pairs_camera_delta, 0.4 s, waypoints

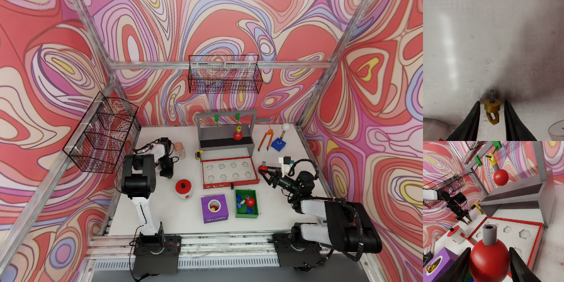R 254 141 843, -76 -44 48, 59 -15 79, 50. L -238 191 982, 1 65 76, -13 -75 65, 34. Camera 891, -1 -64 -77

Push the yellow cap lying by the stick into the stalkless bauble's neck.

R: position x=+0 y=+0 z=+1 rotation rx=+0.1 ry=+0.6 rz=-0.4 grip=-2 | L: position x=+0 y=+1 z=+2 rotation rx=+0.0 ry=-0.4 rz=+0.4 grip=+1
